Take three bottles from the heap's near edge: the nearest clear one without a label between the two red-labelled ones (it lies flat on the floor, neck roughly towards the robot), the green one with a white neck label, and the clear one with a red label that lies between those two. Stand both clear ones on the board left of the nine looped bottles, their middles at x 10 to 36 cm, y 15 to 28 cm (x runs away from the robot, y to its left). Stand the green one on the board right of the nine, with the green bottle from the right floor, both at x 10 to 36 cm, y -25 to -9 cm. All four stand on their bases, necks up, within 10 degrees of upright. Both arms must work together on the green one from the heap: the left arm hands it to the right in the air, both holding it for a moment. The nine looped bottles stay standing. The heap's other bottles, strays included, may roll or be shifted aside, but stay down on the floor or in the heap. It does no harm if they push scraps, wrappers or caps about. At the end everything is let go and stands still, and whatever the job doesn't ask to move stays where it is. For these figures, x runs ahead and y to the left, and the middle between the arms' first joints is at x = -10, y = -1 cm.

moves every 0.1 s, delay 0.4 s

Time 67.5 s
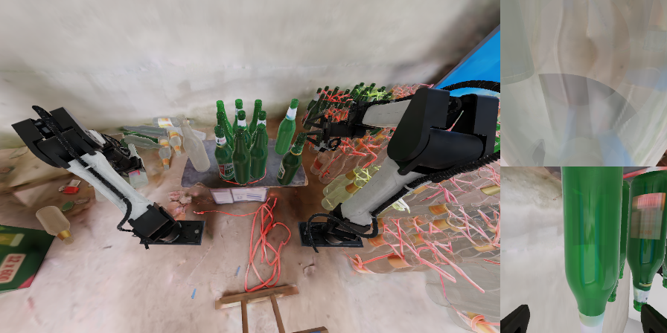C556 R557596373412528537460497408091 L350655353497600507589499546065

hold
hold
hold
L506493505505501500490
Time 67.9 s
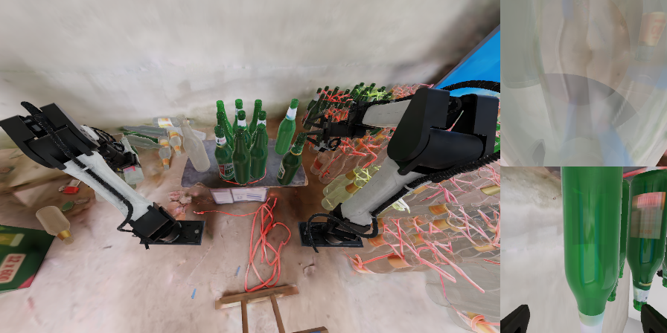C556 R557596373412528537460497408091 L348648355494599513588499547065

L512485509510502500490
L521471515517504499490
L523458524524506500490
L523451532529508501490
L523449535531509502490
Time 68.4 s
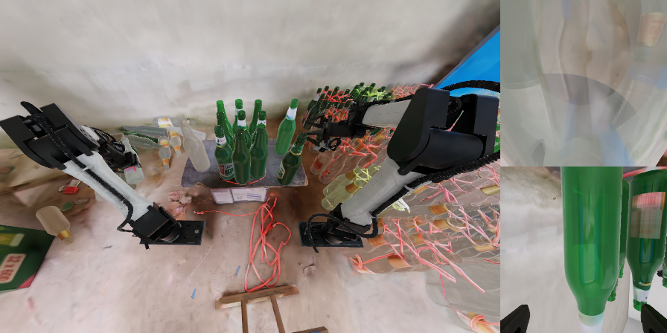C556 R557596373412528537460497408091 L350648355495599514589498546065

L526452536531511501490
L528454537530512500490
L530454538530514500490
L530452538531515501490
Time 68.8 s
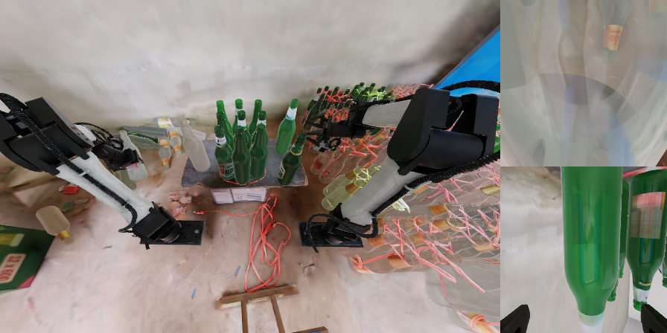C556 R557596373412528537460497408091 L357638357497594533590488542065

L531451538531517501490
L531449537532518502490
L533450537532520502490
L536452535531521502490
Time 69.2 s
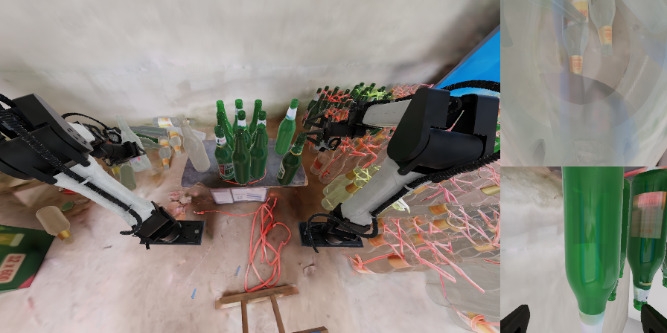C556 R557596373412528537460497408091 L365627362500585552592480532065

L539454533530522502490
L542456530530523503490
L531464524525518503490
L533466522524519503490
